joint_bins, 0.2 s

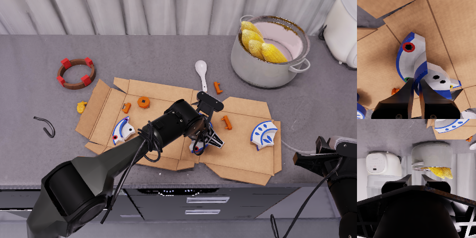R joints -14 33 -31 6 26 -7, 230 -347 201, 90 -20 -40, 22 98 0, 17. L joints -49 121 -102 4 53 -12, 342 -84 59, 33 -26 -91, 64 77 1, 7. Camera -8 -2 711, 52 -2 -85, -3 -100 0

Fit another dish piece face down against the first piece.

128 128 128 128 128 128 47 129 128 130 127 126 129 0
